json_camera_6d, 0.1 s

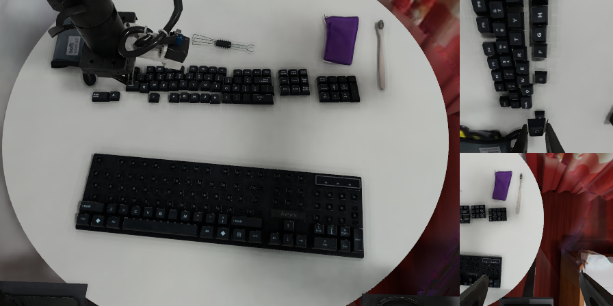R 353 -123 314, 1 -4 100, 100 4 -1, 92. L -170 -131 572, 4 35 93, -6 93 -35, 16. Camera 535, -2 -42 -91
{"right": {"position": [0.353, -0.123, 0.314], "rotation": [0.041, -0.998, -0.043, 0.999, 0.042, -0.007], "gripper": 0.092}, "left": {"position": [-0.170, -0.131, 0.572], "rotation": [0.997, 0.043, -0.060, -0.061, 0.934, -0.351], "gripper": 0.016}}

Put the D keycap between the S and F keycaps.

{"right": {"position": [0.353, -0.123, 0.314], "rotation": [0.040, -0.998, -0.044, 0.999, 0.040, -0.007], "gripper": 0.092}, "left": {"position": [-0.134, -0.136, 0.566], "rotation": [0.998, 0.027, -0.054, -0.044, 0.932, -0.359], "gripper": 0.013}}
